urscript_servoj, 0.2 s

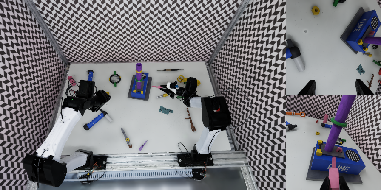R joints 2 110 50 41 -67 -38, 412 -132 139, 33 93 -14, 90 -27 34, 13. L joints -13 70 64 -50 11 -51, 299 202 199, 47 -32 -82, 42 -74 53, 59. Camera -92 19 943, 49 -3 -87, -3 -100 2
servoj([0.0382, 1.9214, 0.8793, 0.7216, -1.1735, -0.6550]) # right
rq_move(219) # right
servoj([-0.2215, 1.2270, 1.1085, -0.8687, 0.1962, -0.8815]) # left
rq_move(95) # left

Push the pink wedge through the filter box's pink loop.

servoj([0.0359, 2.1147, 1.0341, 0.8562, -1.2791, -0.4017]) # right
rq_move(255) # right
servoj([-0.1626, 1.2553, 1.1971, -0.9884, 0.1612, -0.6615]) # left
rq_move(93) # left
